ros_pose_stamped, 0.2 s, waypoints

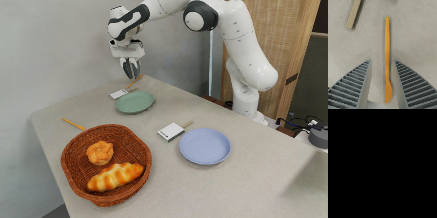R 254 -577 39, -2 2 -100, 44 -90 -2, 35. Camera 745 412 514, -47 -69 -56, -78 62 -11
pose: {position: {x: 0.2540, y: -0.5772, z: 0.0390}, orientation: {x: -0.975, y: -0.224, z: 0.006, w: 0.011}}
gripper: {position: 0.0350}

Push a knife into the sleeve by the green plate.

pose: {position: {x: 0.2534, y: -0.5842, z: 0.0183}, orientation: {x: -0.973, y: -0.230, z: 0.004, w: 0.001}}
gripper: {position: 0.0357}
